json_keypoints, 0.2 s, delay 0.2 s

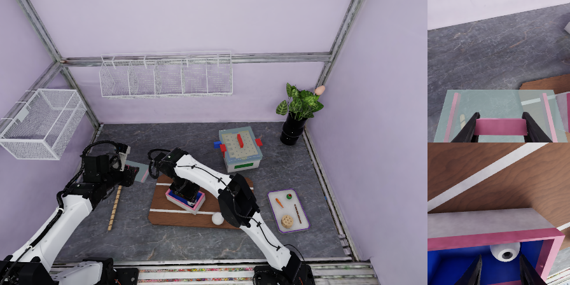R 272 35 62, -6 -12 -99, -50 -85 13, 42. L 349 254 168, 74 -20 -64, -27 -96 -1, 46. Camera -118 -63 881, 64 -1 -77, -2 -100 -1
{"right": {"points": [279.4, 48.7, 180.8, 287.3, 61.3, 57.7, 256.2, 8.3, 65.9]}, "left": {"points": [259.3, 278.2, 244.6, 339.7, 222.2, 167.8, 357.6, 285.4, 168.7]}}

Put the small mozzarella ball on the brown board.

{"right": {"points": [281.6, 45.1, 163.6, 286.6, 53.3, 40.1, 255.9, 1.1, 50.7]}, "left": {"points": [259.3, 278.2, 244.7, 345.8, 243.8, 168.3, 351.5, 263.7, 168.5]}}
